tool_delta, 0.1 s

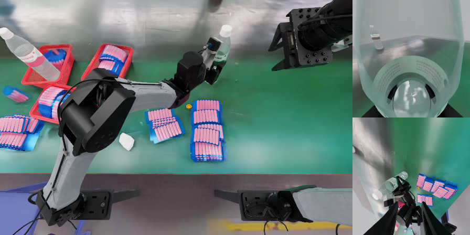R 234 266 273, -8 93 36, 12 37 -92, 46. L 152 426 428, 69 13 72, 72 1 -69, 54. Camera 553, -1 91 41, 100 1 0

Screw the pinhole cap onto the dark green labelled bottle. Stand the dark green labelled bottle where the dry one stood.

R500500500500500500501 L478496506501500499495
